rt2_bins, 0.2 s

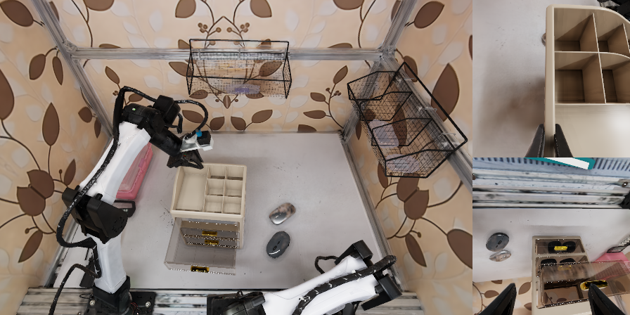R -24 -40 224, 46 16 -88, -9 99 14, 74. L 334 65 278, -5 -63 -77, -100 7 0, 9. Camera -129 -58 883, 63 1 -78, 1 -100 -1

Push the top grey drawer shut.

0 133 149 124 130 123 118 61 128 128 128 128 128 128 247
